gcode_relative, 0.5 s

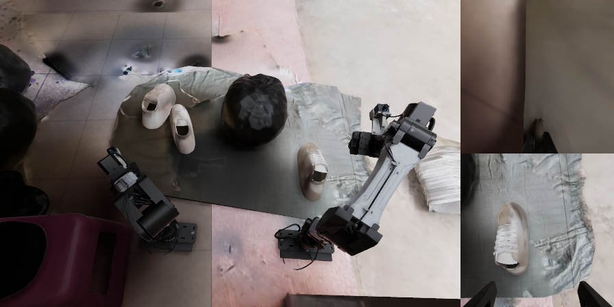R 240 -368 335, 48 -5 -88, -10 -99 1, 75. L 216 453 72, 53 34 -77, 56 -83 3, 9. Camera -180 33 978, 49 1 -87, 7 -100 2

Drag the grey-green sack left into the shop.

T1 G91 G1 X-19.9 Y-27.8 Z-29.1 A0.1 B-0.2 C-0.7 S75.3
T2 G91 G1 X6.4 Y21.0 Z-8.8 A-2.2 B0.7 C-2.8 S0.0
